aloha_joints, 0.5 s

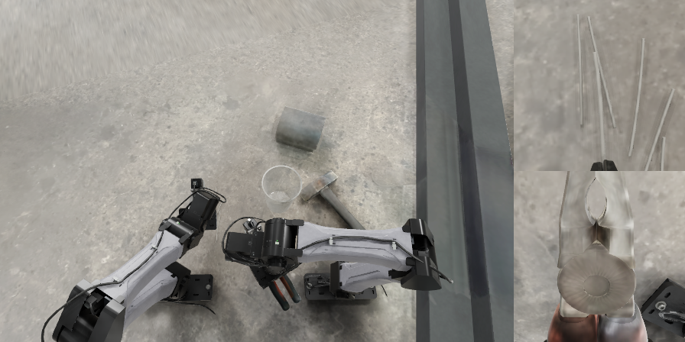R joints 82 74 65 -80 0 52, 22 -29 158, -1 0 -100, 51 -86 -1, 50. L joints -31 52 19 -26 -18 -28, 216 172 53, 58 4 -81, 4 -100 -1, 2. Camera -123 17 952, 47 -1 -88, -1 -100 1
[-0.535, 0.906, 0.340, -0.456, -0.317, -0.481, 0.02, 1.438, 1.297, 1.141, -1.403, 0.003, 0.907, 0.54]

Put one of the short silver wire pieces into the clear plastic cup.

[-0.530, 0.895, 0.367, -0.444, -0.348, -0.482, 0.00, 1.082, 1.255, 1.255, -1.548, 0.022, 0.637, 0.09]
